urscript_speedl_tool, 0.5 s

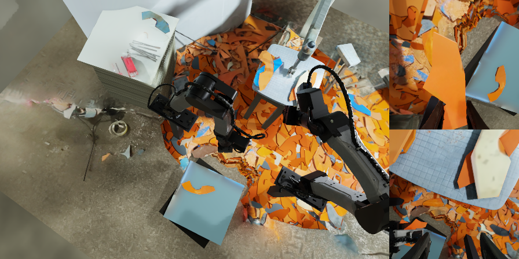R 366 846 311, 2 88 48, 100 2 -8, 61. L 147 1111 246, 14 99 -1, -4 -1 -100, 29. Camera 1420, 0 96 28, 100 0 0

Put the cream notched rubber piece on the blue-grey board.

speedl(in_tool([0.052, 0.036, 0.015, -0.11, 0.04, 0.20]), a=5) # right
rq_move(87) # right
speedl(in_tool([-0.001, 0.096, 0.112, 0.01, -0.07, 0.11]), a=5) # left
rq_move(255) # left
